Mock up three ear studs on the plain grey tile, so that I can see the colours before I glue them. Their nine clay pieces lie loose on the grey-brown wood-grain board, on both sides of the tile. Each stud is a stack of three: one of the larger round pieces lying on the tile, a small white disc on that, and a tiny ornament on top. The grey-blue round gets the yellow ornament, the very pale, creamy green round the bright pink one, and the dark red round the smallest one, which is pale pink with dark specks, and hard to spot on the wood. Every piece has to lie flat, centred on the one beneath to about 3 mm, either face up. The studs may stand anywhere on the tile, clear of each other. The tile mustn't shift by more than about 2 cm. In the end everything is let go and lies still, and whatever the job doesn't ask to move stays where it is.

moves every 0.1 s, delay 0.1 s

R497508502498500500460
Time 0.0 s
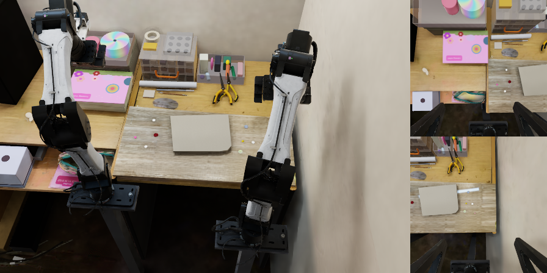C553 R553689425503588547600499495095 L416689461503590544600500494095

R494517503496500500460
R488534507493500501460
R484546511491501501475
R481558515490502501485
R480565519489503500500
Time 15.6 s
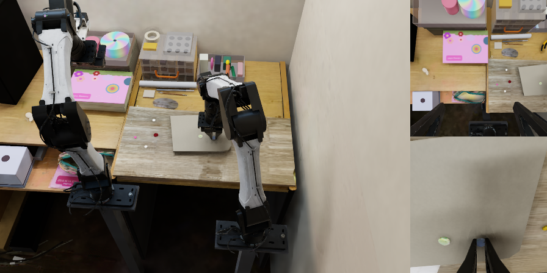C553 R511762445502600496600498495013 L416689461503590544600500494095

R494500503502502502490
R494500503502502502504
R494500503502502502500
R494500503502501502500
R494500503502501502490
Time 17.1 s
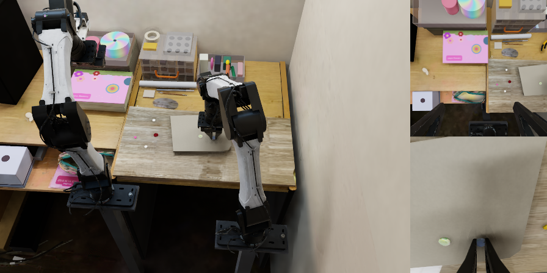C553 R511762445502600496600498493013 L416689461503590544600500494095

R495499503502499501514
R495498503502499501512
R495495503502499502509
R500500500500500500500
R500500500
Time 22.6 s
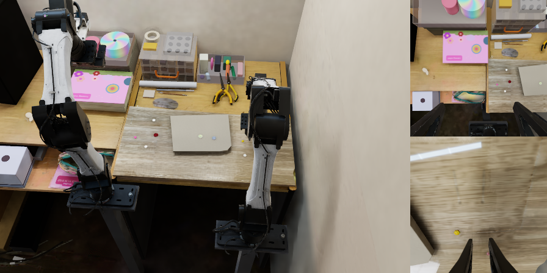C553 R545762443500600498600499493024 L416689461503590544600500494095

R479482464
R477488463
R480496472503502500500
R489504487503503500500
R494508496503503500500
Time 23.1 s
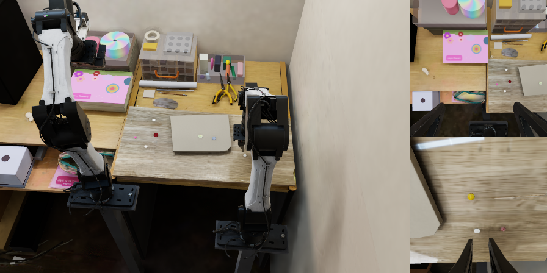C553 R538760429501600495600499496024 L416689461503590544600500494095

R497502505505503500500
R498498507505502500500
R498496507504502500500
R498495505503502500500
R498495504
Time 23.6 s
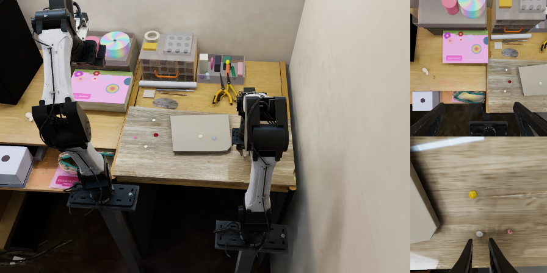C553 R538763429501600497600499495024 L416689461503590544600500494095

R499495503
R499495503
R500495503
R500496502
R500497502
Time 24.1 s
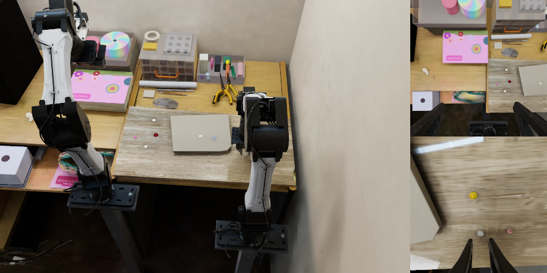C553 R537762429501600498600499493024 L416689461503590544600500494095

R500499501
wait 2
R500504501
R499509501
R499511500
R500514498
R500514497
R500514496
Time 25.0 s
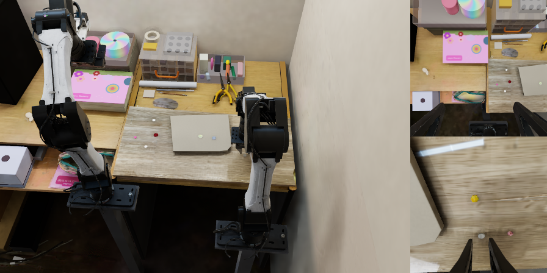C553 R537763430501600500600499493024 L416689461503590544600500494095

R500512496
R501512495497500500500
R501511494496500500500
R500511494496500500500
R500511493496500500500
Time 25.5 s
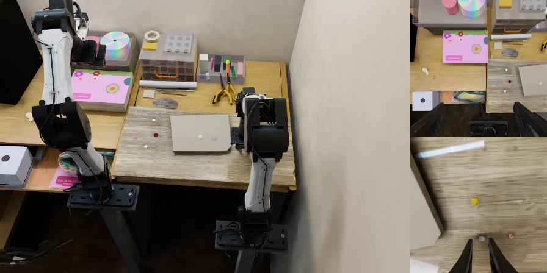C553 R537763431501600502600500493024 L416689461503590544600500494095

R500510494496500500500
R500508494497500500500
R500505497
R500502498
hold
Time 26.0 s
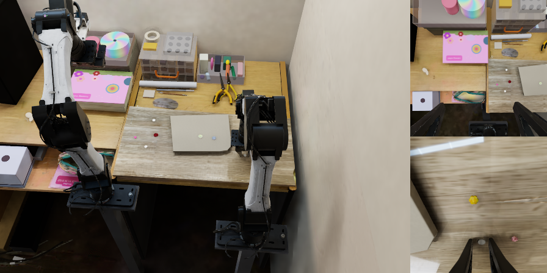C553 R537765429501600499600499493024 L416689461503590544600500494095

hold
R500501499499500500481
R500501499499500500481
R501501499499500500493
hold
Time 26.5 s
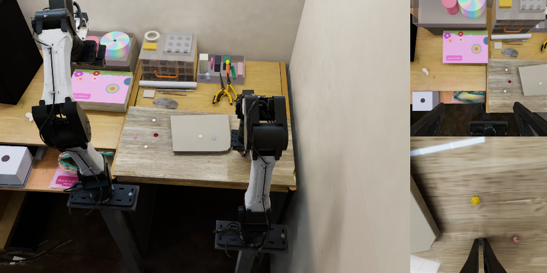C553 R537766429500600499600500493009 L416689461503590544600500494095

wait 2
R501489501
R501477501
R492462506
R483450513
R465451523
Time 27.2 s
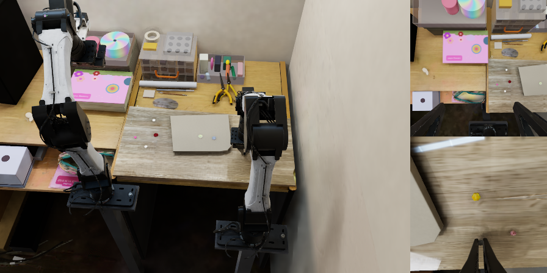C553 R536761430500600497600500493009 L416689461503590544600500494095

R451458527
R447477526
R449496523497503500500
R463511514496504499500
R474516511498504500500
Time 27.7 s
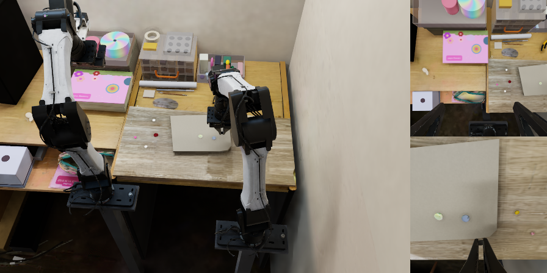C553 R516752443500600500600500497009 L416689461503590544600500494095

R487512507500504500500
R493507508502504501500
R496500509504503501500
R496497507503501501500
R497497505
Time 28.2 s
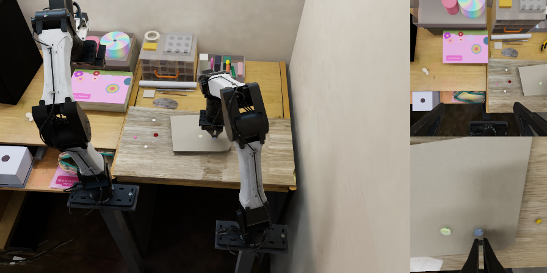C553 R512758444501600497600499494009 L416689461503590544600500494095

R497496504
R497496503
R497495504
R497495504
R498495504
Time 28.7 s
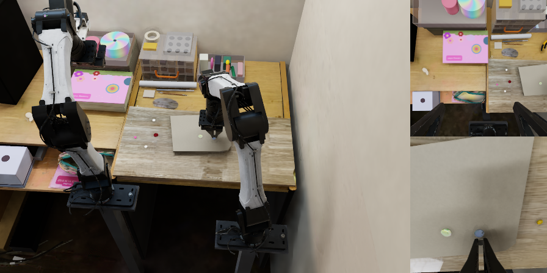C553 R511758444501600497600499494009 L416689461503590544600500494095

R499497502
R500498501
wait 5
R500503499
R500507498
R500509498
R500511497
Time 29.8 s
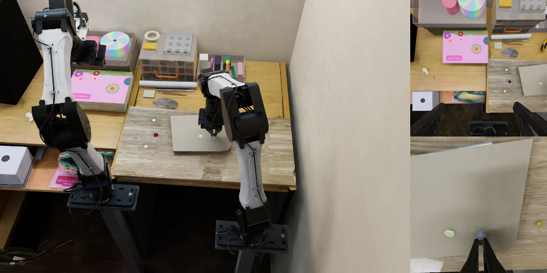C553 R511758446500600499600500494009 L416689461503590544600500494095

R501510495
R501509495
R501508494
R501508494
R501508494
R501508494
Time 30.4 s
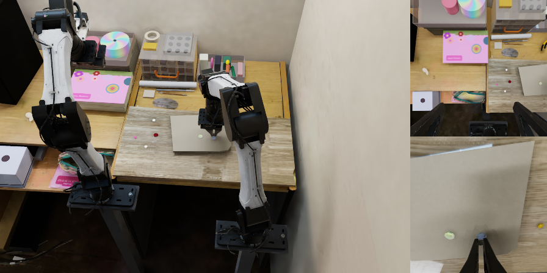C553 R511759446500600500600500494009 L416689461503590544600500494095

R501507494
R501505496
R500504498
R500502499
hold
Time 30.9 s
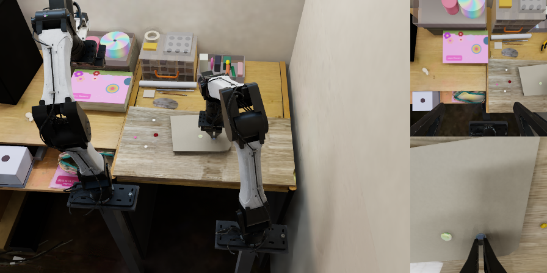C553 R511760445500600498600500494009 L416689461503590544600500494095

hold
hold
hold
hold
R500500500500500500514
R500500500500500500514
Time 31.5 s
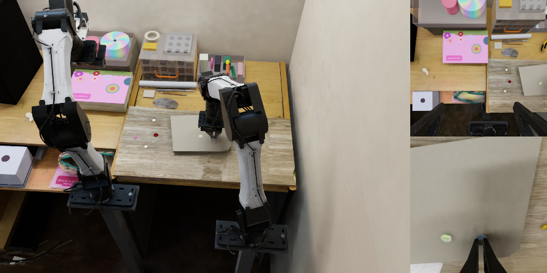C553 R511760445500600498600500494010 L416689461503590544600500494095

R500500500500500500510
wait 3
R500492500
R500484500
R518475500
R535466502
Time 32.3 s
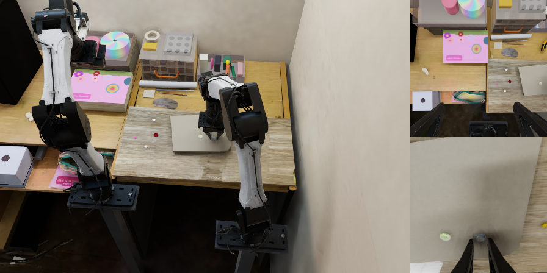C553 R511760444501600497600499494021 L416689461503590544600500494095

R555471504
R570478505504500501500
R558496504504498501500
R541512500503495500500
R519515502503493500500
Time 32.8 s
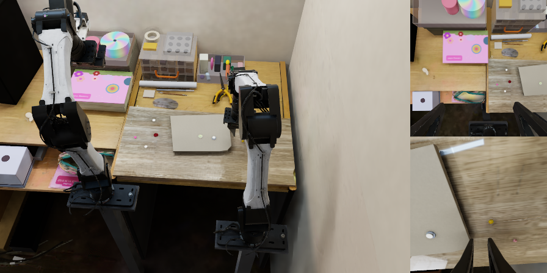C553 R533757444500600495599499487021 L416689461503590544600500494095

R507513506504493500500
R504506509504496500500
R504503507503497500500
R503500505502498500500
R503499503
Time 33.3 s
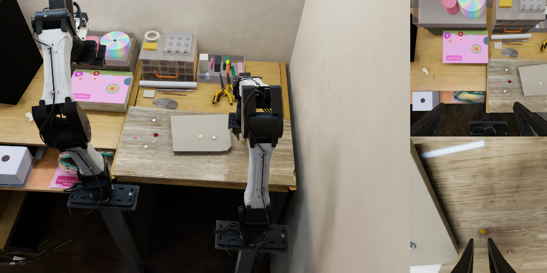C553 R535762444500600497600499492021 L416689461503590544600500494095

R503499502
R503499501
R503499501
R502499501
R502499501
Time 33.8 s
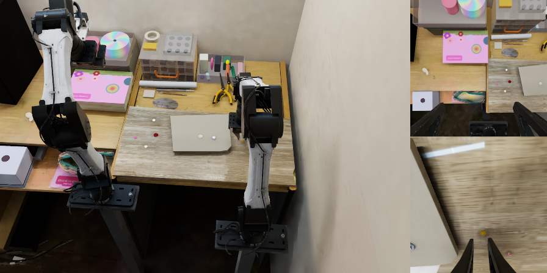C553 R536762444500600498600500494021 L416689461503590544600500494095

hold
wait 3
R501504500
R502509500
R501511500
R501511500
